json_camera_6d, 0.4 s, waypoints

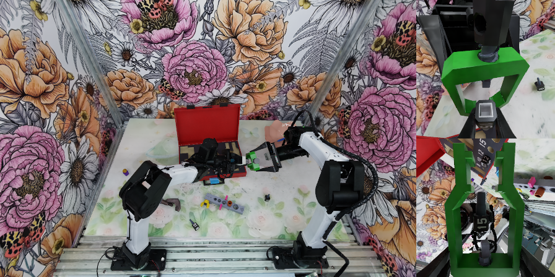R 197 90 808, -92 30 24, 27 95 -13, 76. L 151 99 841, 96 4 28, 1 99 -17, 21. Camera 881, 1 -65 -76
{"right": {"position": [0.197, 0.090, 0.808], "rotation": [0.269, 0.057, 0.962, 0.270, 0.954, -0.132], "gripper": 0.076}, "left": {"position": [0.151, 0.099, 0.841], "rotation": [0.280, -0.160, -0.946, 0.006, 0.986, -0.165], "gripper": 0.021}}

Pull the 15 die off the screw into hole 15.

{"right": {"position": [0.239, 0.097, 0.822], "rotation": [0.517, -0.258, 0.816, 0.452, 0.892, -0.004], "gripper": 0.034}, "left": {"position": [0.107, 0.101, 0.867], "rotation": [0.507, -0.585, -0.633, 0.404, 0.810, -0.426], "gripper": 0.000}}
